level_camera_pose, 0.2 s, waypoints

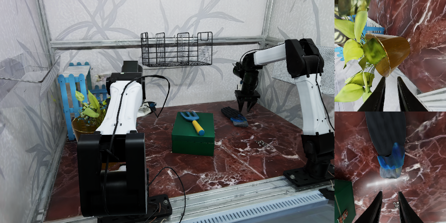R 373 435 1009, 0 99 10, 100 0 1, 31. L -168 325 642, -44 69 57, 38 73 -57, 27. Camera 530, 0 40 91, 100 0 0
R593609502500599510600500501031 L458581411456569557538573443027

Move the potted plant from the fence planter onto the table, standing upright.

R593609502500599510600500501030 L458581407453570554542571443028
